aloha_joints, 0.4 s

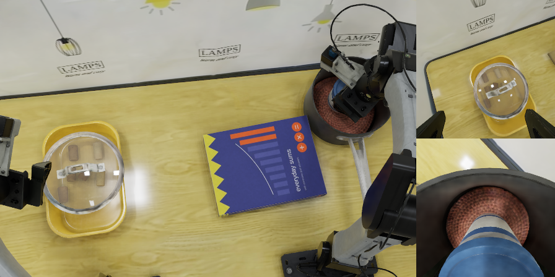R joints -21 102 77 -57 -10 -60, 342 -331 90, 18 11 -98, 63 -78 3, 70. L joints 37 75 82 -76 32 54, 266 317 260, 55 -25 -80, -40 -92 0, 92. Camera 59 24 1056, 24 -4 -97, -16 -99 0
[0.638, 1.312, 1.424, -1.324, 0.555, 0.944, 0.99, -0.372, 1.788, 1.344, -0.994, -0.179, -1.041, 0.76]

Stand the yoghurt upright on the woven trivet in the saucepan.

[0.638, 1.312, 1.424, -1.324, 0.555, 0.944, 0.99, -0.367, 1.830, 1.294, -0.942, -0.177, -1.036, 0.91]
